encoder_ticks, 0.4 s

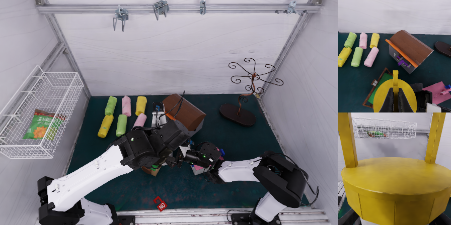R joints 49 96 36 65 -23 2, 243 80 215, 30 95 9, 95 -30 0, 79. L joints -64 79 94 -67 -47 -47, 248 84 345, 85 -4 -53, -2 -100 4, 7. Camera -133 63 875, 65 -1 -76, -2 -100 0
2607,3136,2456,2789,1788,2070,79,1321,2952,3117,1287,1509,1517,7

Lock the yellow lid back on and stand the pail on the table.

2605,3137,2458,2791,1783,2069,64,1308,2933,3081,1335,1502,1568,0
